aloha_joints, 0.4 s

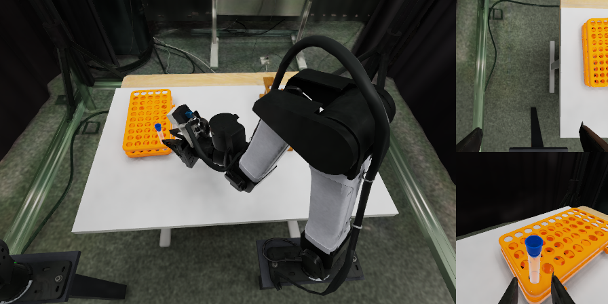R joints 39 109 29 68 -20 -4, 300 10 83, 49 85 -20, 86 -50 0, 29. L joints 12 77 98 -85 7 10, 271 353 295, 44 -2 -90, 1 -100 3, 92. Camera -68 -100 551, 56 -6 -83, -7 -100 3
[0.215, 1.352, 1.702, -1.489, 0.118, 0.180, 1.00, 0.682, 1.908, 0.503, 1.182, -0.344, -0.074, 0.32]

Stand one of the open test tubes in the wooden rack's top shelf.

[0.215, 1.352, 1.702, -1.489, 0.118, 0.180, 1.00, 0.725, 1.523, 0.375, 0.809, -0.128, 0.006, 0.32]
